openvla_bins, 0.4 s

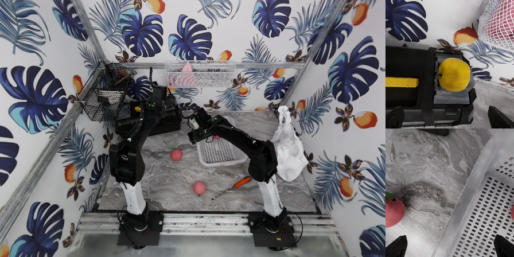R 30 45 919, -26 26 93, 85 -40 35, 94. L -170 -149 897, -10 -32 94, 96 -30 0, 94. Camera 878, 0 -64 -77

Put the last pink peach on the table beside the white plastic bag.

187 99 158 133 158 164 239 128 128 128 128 128 128 255
